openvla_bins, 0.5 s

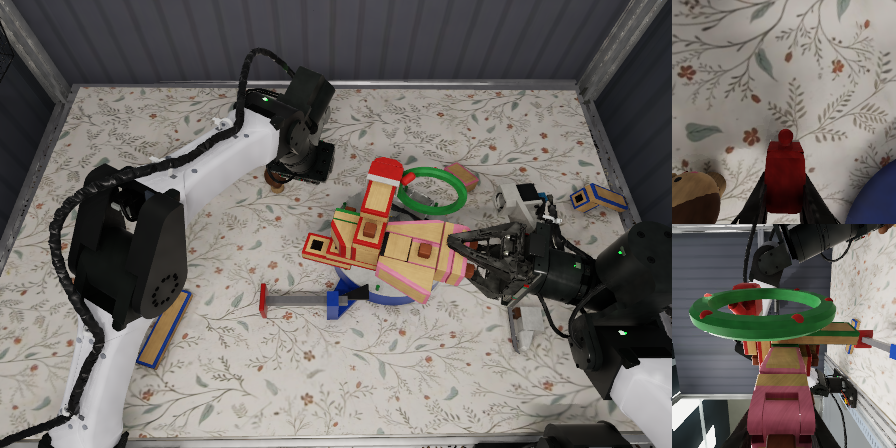R 138 29 518, -96 -25 12, -2 50 87, 31. L -43 -97 809, 16 14 98, 96 22 -19, 22. Camera 709, 2 -49 -87

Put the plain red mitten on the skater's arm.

128 128 128 128 128 128 0 127 121 122 126 168 76 0
